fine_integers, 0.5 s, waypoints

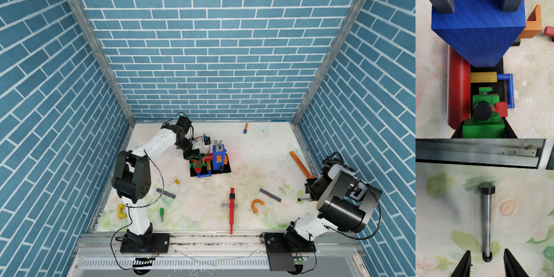R 190 -456 45, 0 0 -100, -100 -6 0, 33. L 369 86 139, 8 -50 -86, -99 -13 -1, 36. Camera -123 35 861, 64 0 -77, 0 -100 -1
19022,-45596,4472,22831,-21518,-35,3324,36883,8593,13890,20568,-18152,5716,3592

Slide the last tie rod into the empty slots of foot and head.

18998,-45563,2181,22984,-21359,27,3244,36697,8677,13422,20668,-18180,5437,0
